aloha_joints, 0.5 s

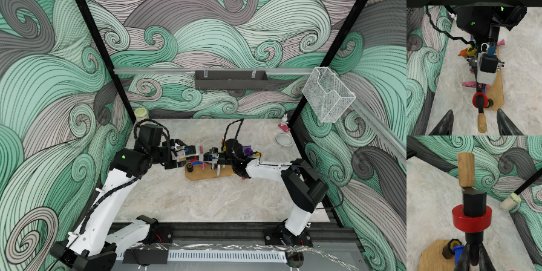R joints 40 104 57 30 -38 -44, 307 94 176, 18 96 -23, 84 -3 54, 12. L joints -20 61 74 -56 27 61, 236 137 317, 47 -65 -60, -85 -15 -50, 54. Camera -132 66 861, 65 1 -76, 1 -100 0
[-0.351, 1.058, 1.293, -0.978, 0.465, 1.057, 0.56, 0.694, 1.818, 0.997, 0.524, -0.657, -0.763, 0.12]

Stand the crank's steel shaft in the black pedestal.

[-0.363, 1.025, 1.186, -0.874, 0.448, 1.060, 0.56, 0.662, 1.738, 0.888, 0.719, -0.694, -0.713, 0.00]
